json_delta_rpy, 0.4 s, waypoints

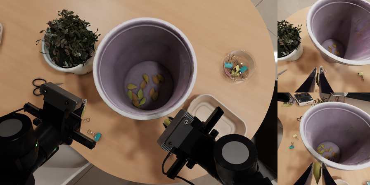R 462 -11 289, 50 65 -57, 81 -58 5, 15. L 497 193 296, 66 -34 -67, -45 -89 2, 5. Camera 452 13 857, 13 9 -99, 4 -100 -8

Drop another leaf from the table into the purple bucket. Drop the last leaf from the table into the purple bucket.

{"right": {"position": {"x": 58.3, "y": 0.6, "z": 15.8}, "rotation": {"roll": 6.2, "pitch": -2.0, "yaw": -5.0}, "grip": 0.00}, "left": {"position": {"x": 31.3, "y": -48.0, "z": 14.3}, "rotation": {"roll": -2.1, "pitch": -2.9, "yaw": -3.3}, "grip": 0.00}}
